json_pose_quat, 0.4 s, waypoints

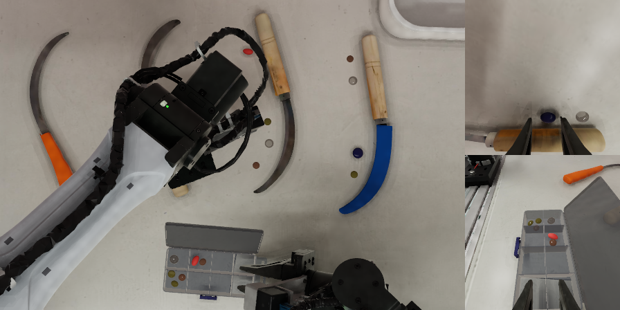R 141 -45 33, 9 88 -47, 100 -9 3, 25. L 329 49 21, 0 1 -100, -93 -37 0, 30. Camera 277 0 676, 7 -3 -100, 0 -100 4
{"right": {"position": [0.141, -0.045, 0.033], "rotation": [0.340, -0.627, -0.584, -0.388], "gripper": 0.025}, "left": {"position": [0.329, 0.049, 0.021], "rotation": [0.003, -0.826, 0.563, 0.004], "gripper": 0.030}}

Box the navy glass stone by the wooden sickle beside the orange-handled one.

{"right": {"position": [0.142, -0.045, 0.033], "rotation": [0.339, -0.627, -0.584, -0.389], "gripper": 0.024}, "left": {"position": [0.328, 0.050, 0.016], "rotation": [0.003, -0.826, 0.563, 0.006], "gripper": 0.031}}
